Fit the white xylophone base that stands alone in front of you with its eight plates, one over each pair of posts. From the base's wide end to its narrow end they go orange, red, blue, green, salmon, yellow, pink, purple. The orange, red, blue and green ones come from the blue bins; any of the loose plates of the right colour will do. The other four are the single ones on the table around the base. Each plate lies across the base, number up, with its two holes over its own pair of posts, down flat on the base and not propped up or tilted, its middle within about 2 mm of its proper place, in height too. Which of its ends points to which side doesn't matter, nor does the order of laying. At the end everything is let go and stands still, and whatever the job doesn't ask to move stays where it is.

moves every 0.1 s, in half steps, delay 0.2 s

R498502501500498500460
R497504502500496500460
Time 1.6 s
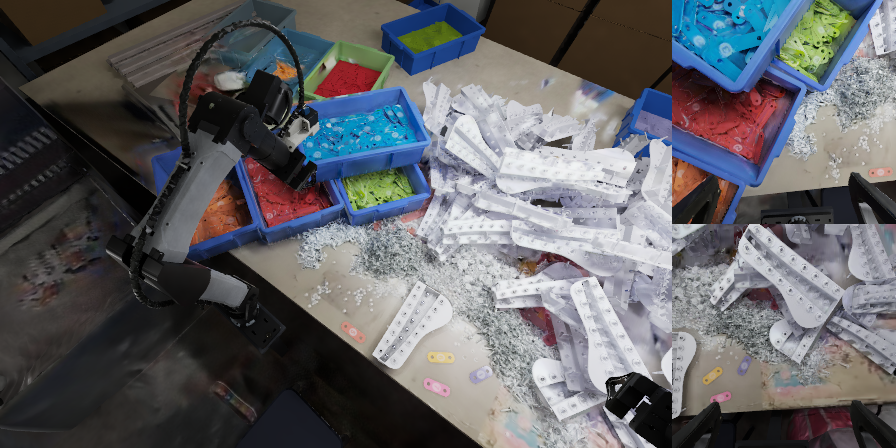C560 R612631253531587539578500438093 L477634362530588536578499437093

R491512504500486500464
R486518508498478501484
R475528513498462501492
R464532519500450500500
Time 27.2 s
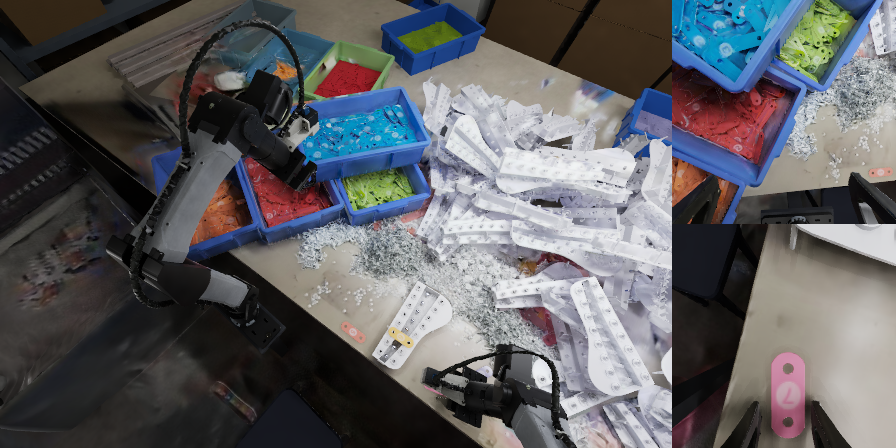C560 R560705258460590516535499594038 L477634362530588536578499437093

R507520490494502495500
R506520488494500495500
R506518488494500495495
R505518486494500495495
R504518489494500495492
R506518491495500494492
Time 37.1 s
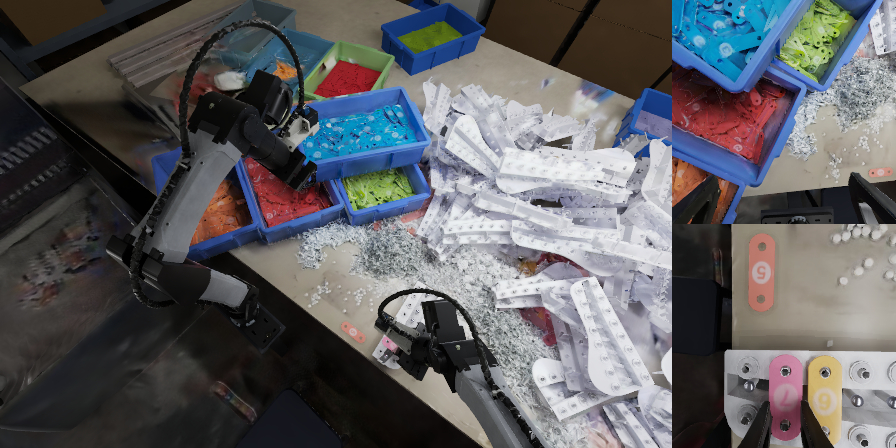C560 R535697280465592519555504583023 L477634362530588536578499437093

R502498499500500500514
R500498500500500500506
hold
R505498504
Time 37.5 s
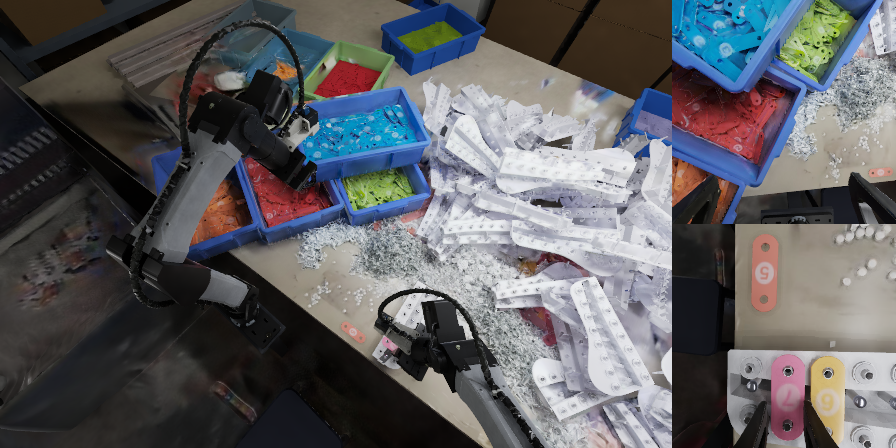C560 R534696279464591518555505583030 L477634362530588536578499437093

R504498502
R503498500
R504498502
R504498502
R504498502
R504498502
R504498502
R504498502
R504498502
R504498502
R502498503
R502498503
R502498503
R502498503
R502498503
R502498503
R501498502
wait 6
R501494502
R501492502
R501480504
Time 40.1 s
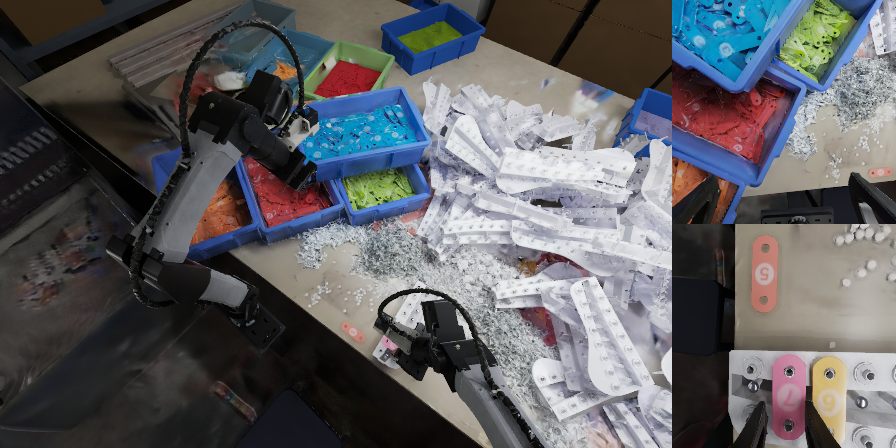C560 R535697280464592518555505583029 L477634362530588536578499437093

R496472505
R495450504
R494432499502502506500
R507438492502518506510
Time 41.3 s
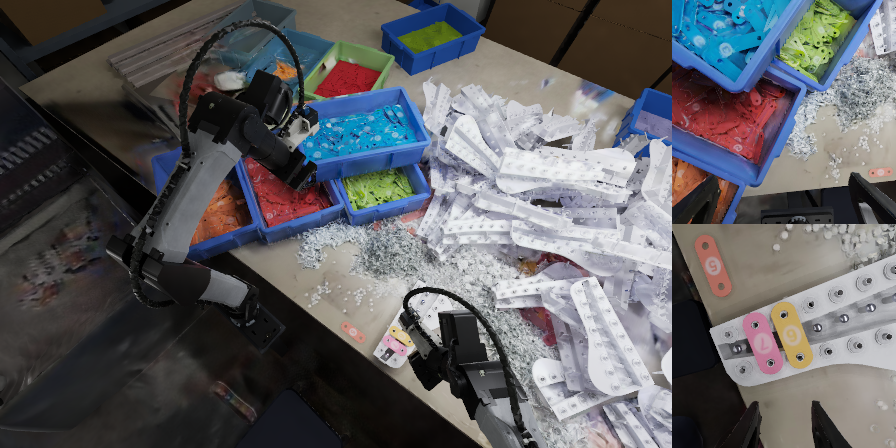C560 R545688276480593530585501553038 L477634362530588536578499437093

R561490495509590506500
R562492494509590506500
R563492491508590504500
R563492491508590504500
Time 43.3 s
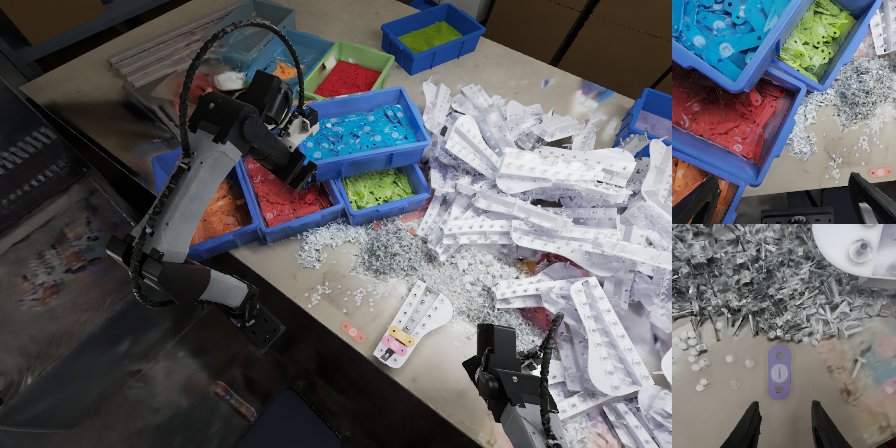C560 R585693266537592514544497410038 L477634362530588536578499437093

R504504499
R503504498
R503504498
R503504498
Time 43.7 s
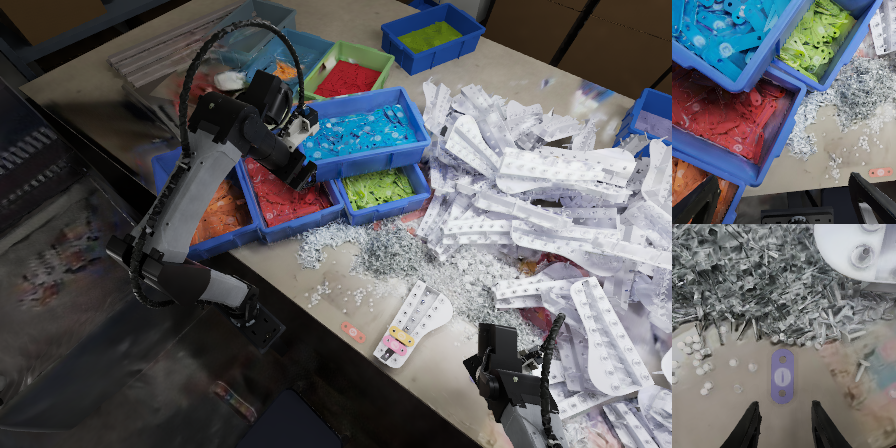C560 R586693267537592516543498410038 L477634362530588536578499437093

R503504498
R502504496
R502502496
hold
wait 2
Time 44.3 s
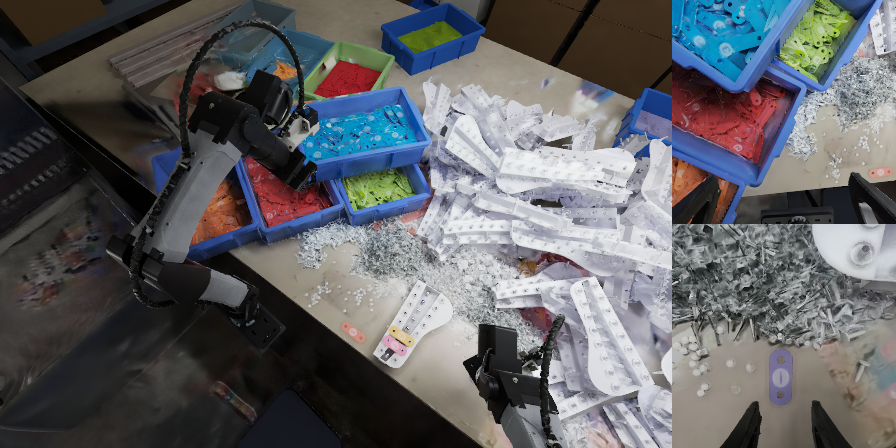C560 R586694266537592515543498410038 L477634362530588536578499437093

R498514501
R494530502
R491544504500504500500
R490548507
R491544512
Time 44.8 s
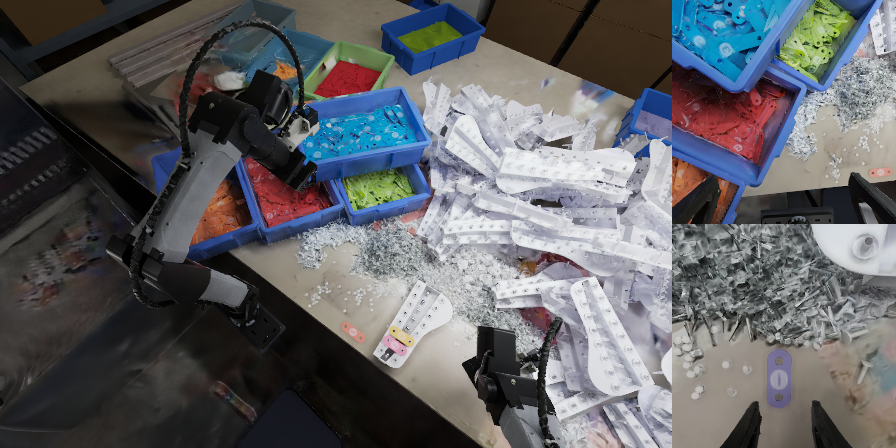C560 R586697265537592515542498409038 L477634362530588536578499437093

R493530510
R496526511506502498500
R497526510
R496528508
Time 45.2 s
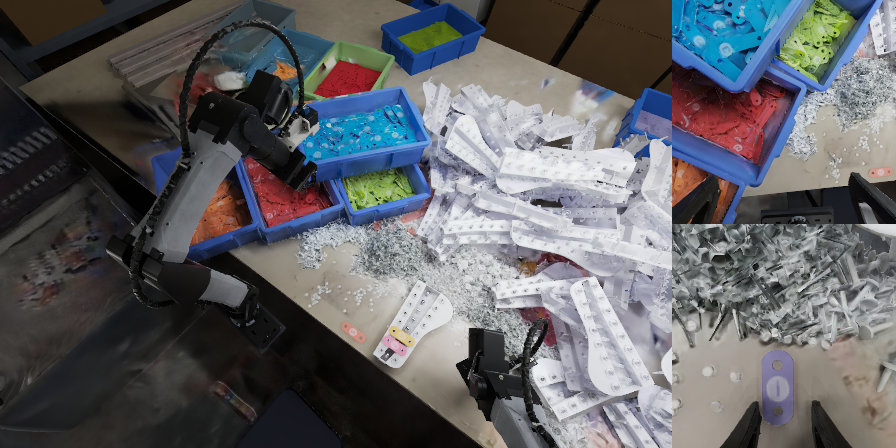C560 R585703266537592513541497409038 L477634362530588536578499437093

R496524508
R494524499
R492526489
R488524484494498505500
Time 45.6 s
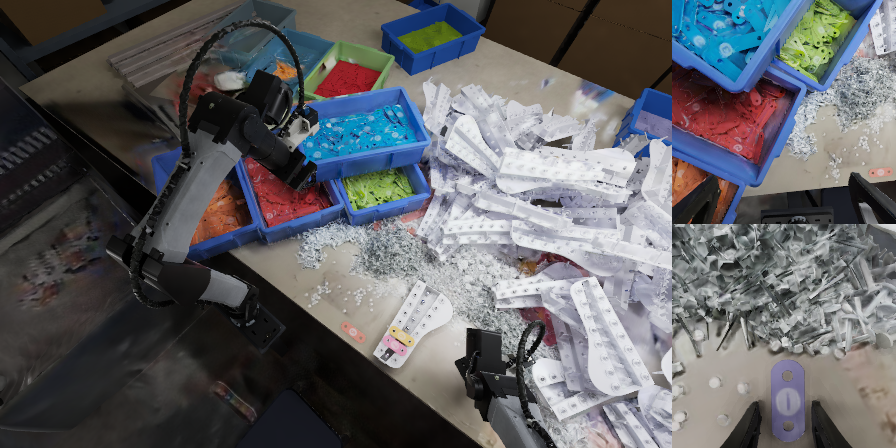C560 R586705268539590517540500408038 L477634362530588536578499437093

R485524479492498506500
R482526476490498507500
R481524474492498509500
R481522474492498509495
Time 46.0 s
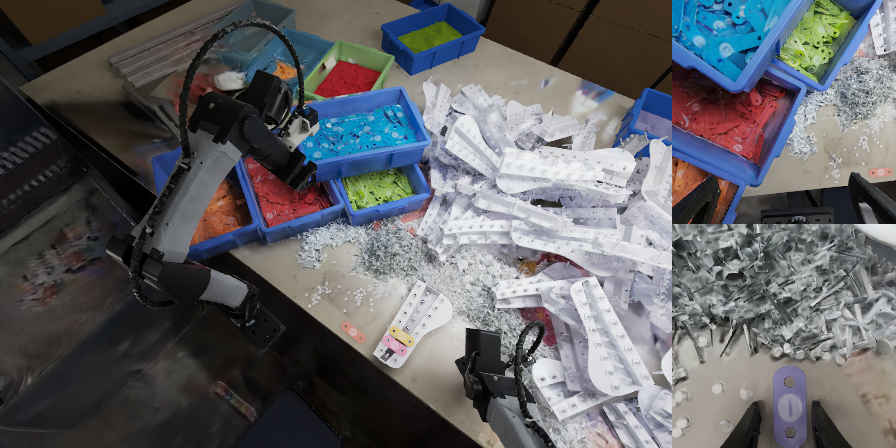C560 R587705269541589518540501408038 L477634362530588536578499437093

R481520477492498509495
R481520477490498510492
R480520480491498512492
R478520481491498512492
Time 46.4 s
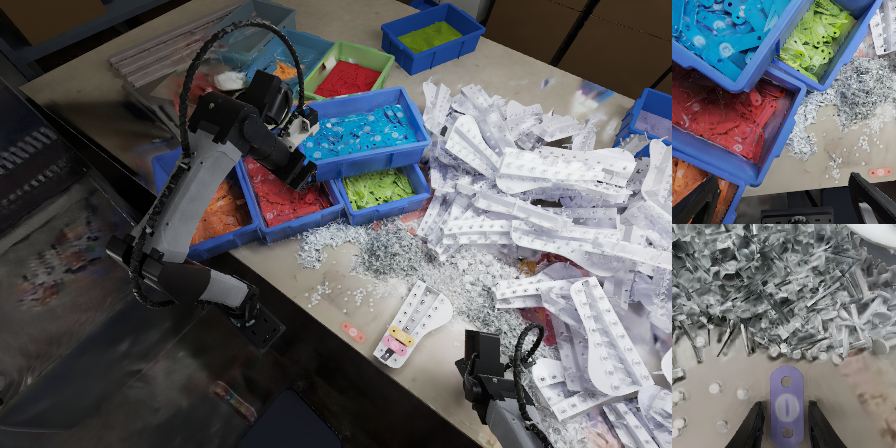C560 R587705268542589518539500408032 L477634362530588536578499437093

R478520481491498512492
R480520483491498512492
R480520483491498512492
R480520483491498512495
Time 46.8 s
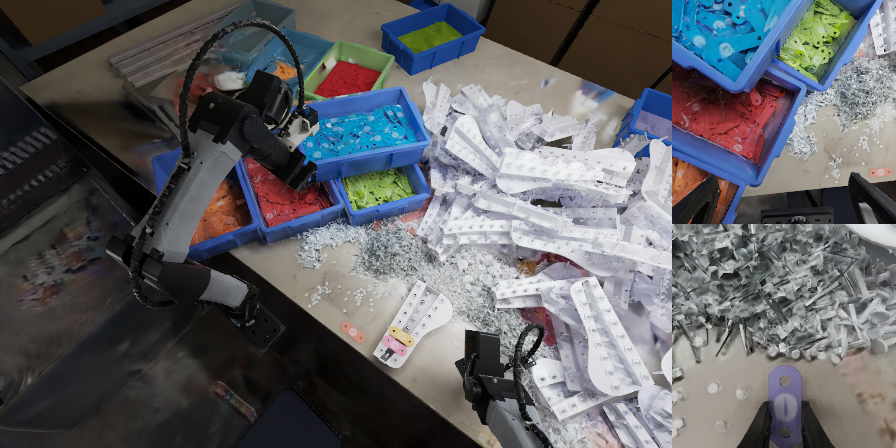C560 R587705268542589518539500408023 L477634362530588536578499437093

R480520483491498512495
R480520483491498512506
R481520482492498509500
R481518482492498509500
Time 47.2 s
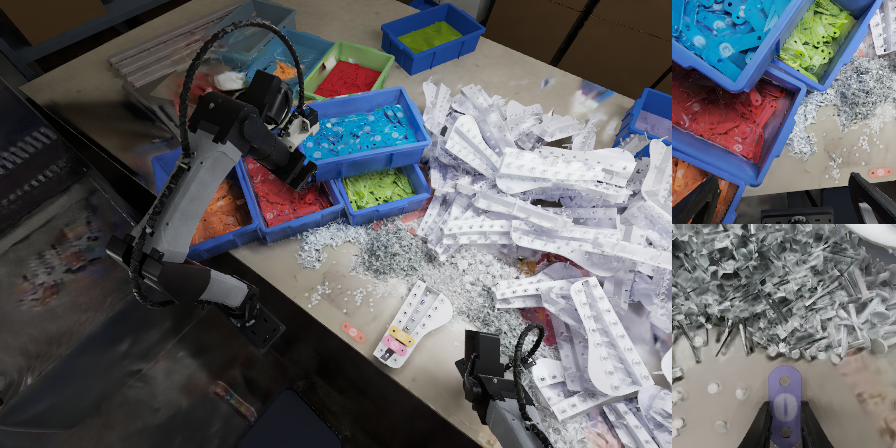C560 R587705268542589518539500408023 L477634362530588536578499437093

R481518482492498509500
R500500500500500500500
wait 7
R497498500
R497494500
R497482500
R497472500
R498448501
R500424507
R502394516508498497500
R500376517508494497500
R484398515505474496500
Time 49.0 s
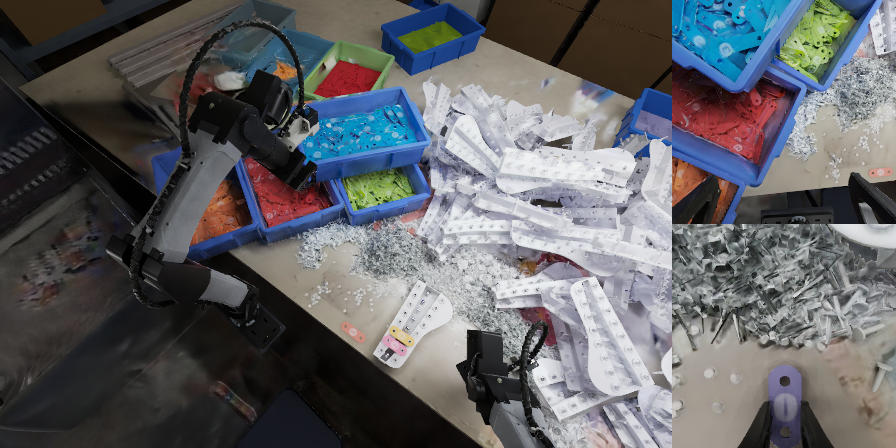C560 R586698266540590516540499408023 L477634362530588536578499437093

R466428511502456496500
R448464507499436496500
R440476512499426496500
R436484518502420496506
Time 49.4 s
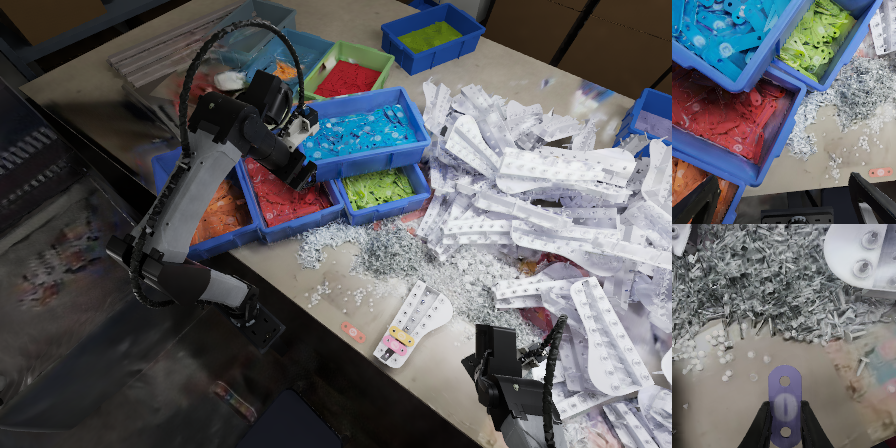C560 R582687268537590523550501413021 L477634362530588536578499437093

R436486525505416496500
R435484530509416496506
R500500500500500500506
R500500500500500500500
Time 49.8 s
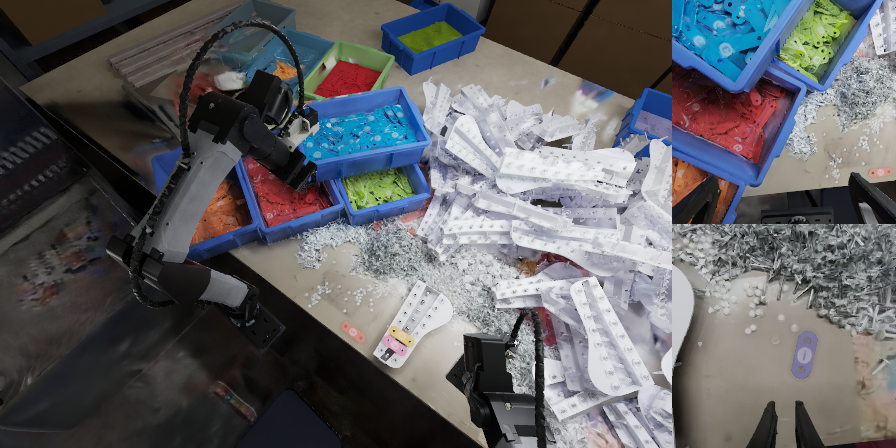C560 R571688268524592532581500441015 L477634362530588536578499437093

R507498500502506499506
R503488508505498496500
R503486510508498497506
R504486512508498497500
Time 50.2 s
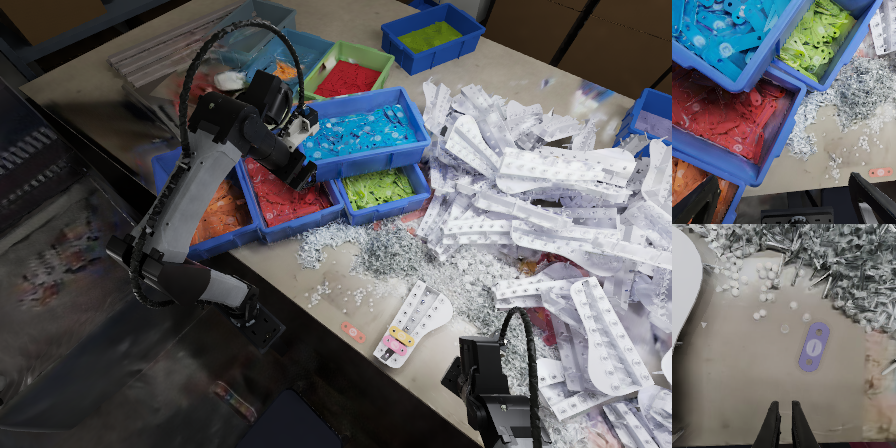C560 R570689266523593529581499441010 L477634362530588536578499437093

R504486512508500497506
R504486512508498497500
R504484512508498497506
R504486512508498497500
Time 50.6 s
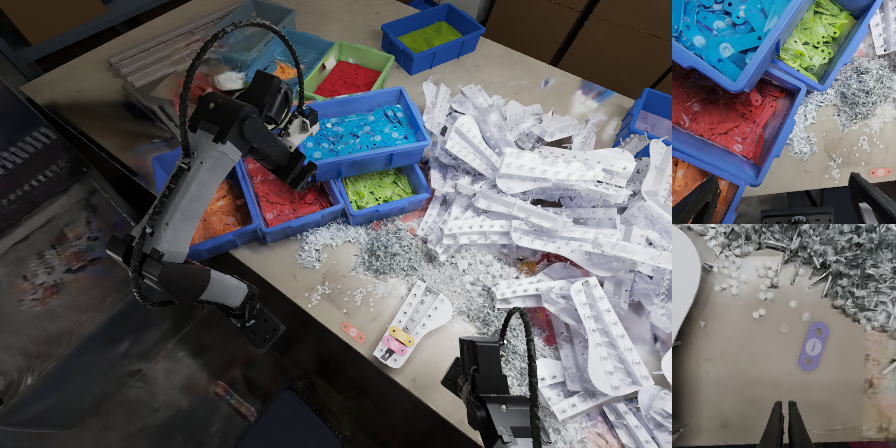C560 R570690266523593529581499441006 L477634362530588536578499437093

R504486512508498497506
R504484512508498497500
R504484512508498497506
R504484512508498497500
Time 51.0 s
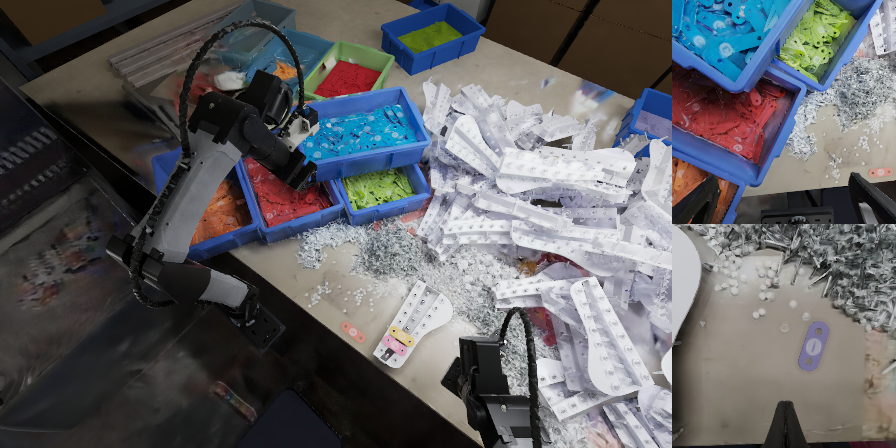C560 R570690266522593529581499441001 L477634362530588536578499437093

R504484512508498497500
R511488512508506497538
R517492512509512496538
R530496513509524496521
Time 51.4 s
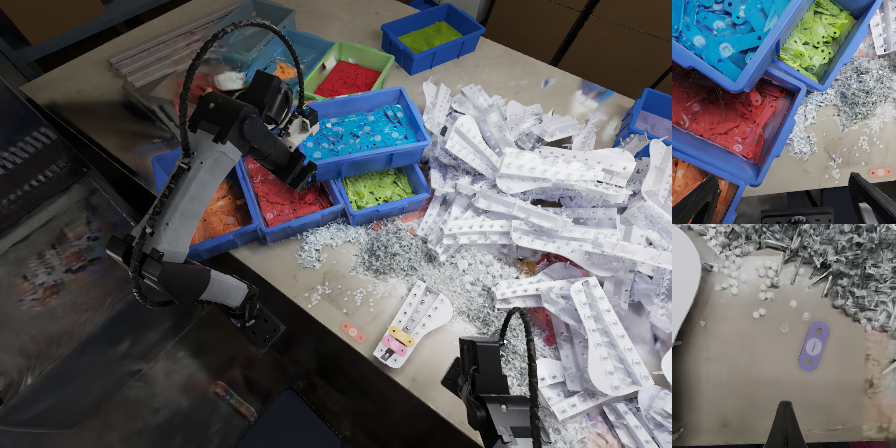C560 R570690266522593529581499441017 L477634362530588536578499437093

R537502513509534496500
R538504511508534494500
R534506509505530494500
R532504509505528494500
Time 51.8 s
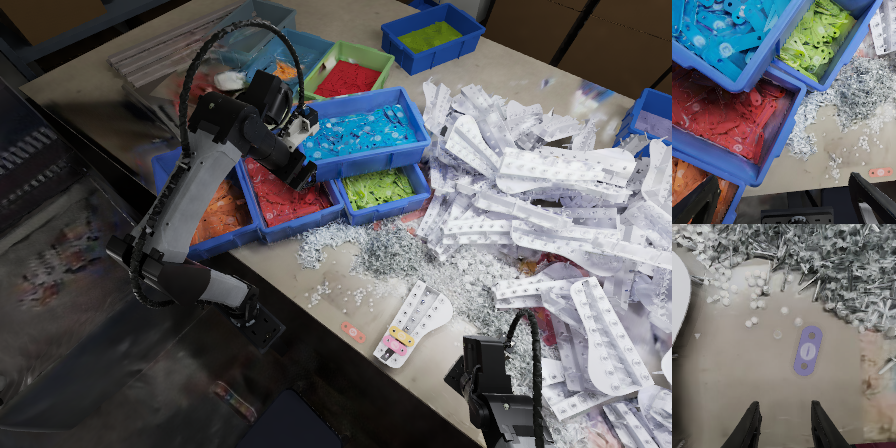C560 R573690267525592529575500434038 L477634362530588536578499437093

R532504509505526494500
R530502510507526492500
R526500511508520494500
R526498511508520494500
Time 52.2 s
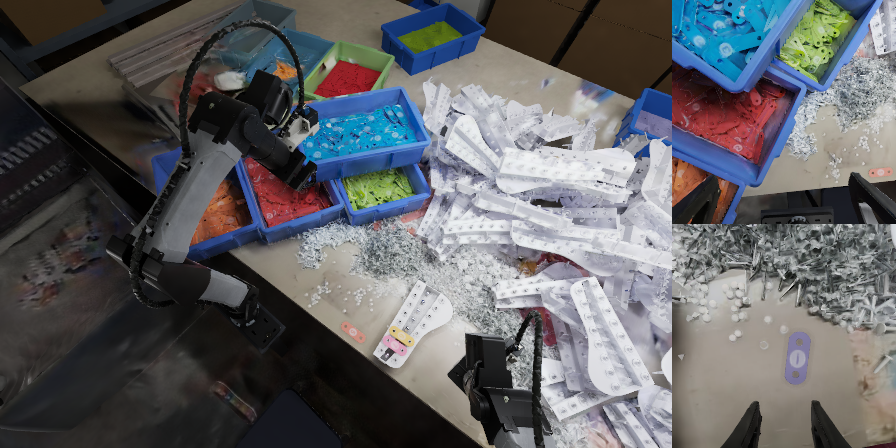C560 R576692267529592525566500425038 L477634362530588536578499437093

R526500508505520494500
R523502508504518495500
R518500507504512495500
R516496508505510494500
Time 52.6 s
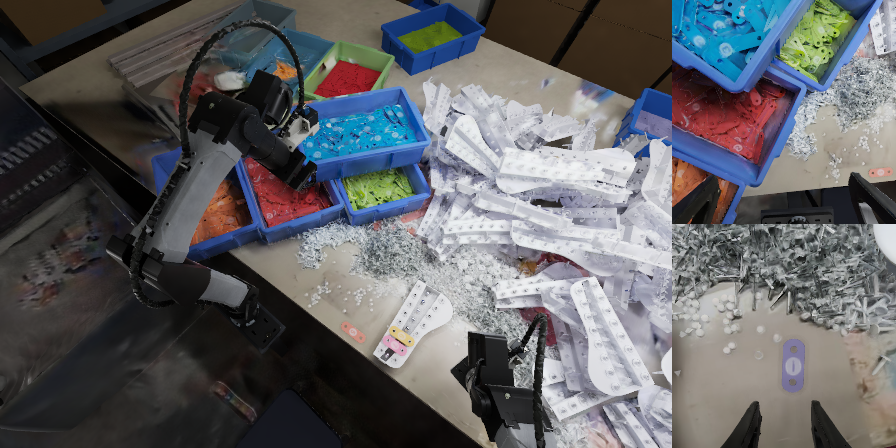C560 R578692267531592525562501421038 L477634362530588536578499437093

R514494509505506494500
R513494508505506494500
R513494508502506493500
R512494506502506493500
